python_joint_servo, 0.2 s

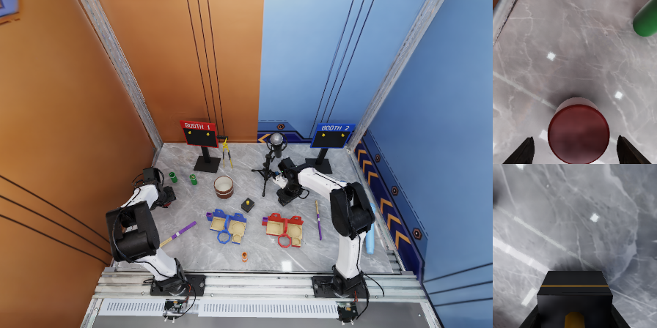R joints 24 115 82 -52 -1 -9, 358 -139 34, 9 6 -99, 56 -83 0, 51. L joints 19 95 57 -30 -4 -10, 337 438 48, 33 19 -93, 50 -87 0, 72. Camera -122 41 892, 63 1 -78, 1 -100 -1
right.servo_j([0.425, 2.005, 1.439, -0.907, -0.025, -0.163])
right.gripper.move(0.051)
left.servo_j([0.335, 1.663, 0.993, -0.526, -0.073, -0.175])
left.gripper.move(0.072)

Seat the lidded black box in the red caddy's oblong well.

right.servo_j([0.459, 1.912, 1.510, -1.107, 0.031, 0.021])
right.gripper.move(0.044)
left.gripper.move(0.071)
